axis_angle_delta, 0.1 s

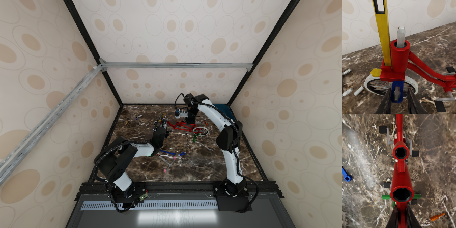R 397 -72 152, 2 16 -99, 98 -20 -1, 12. L 393 114 126, 94 -9 -32, -17 -96 -22, 23. Camera -55 63 793, 65 -1 -76, -1 -100 1

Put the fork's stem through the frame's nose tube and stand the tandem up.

right gripper: 0.0
left position: -1.4 0.4 0.0; rotation: 0.36 0.84 0.40 1.3; gripper: 2.3
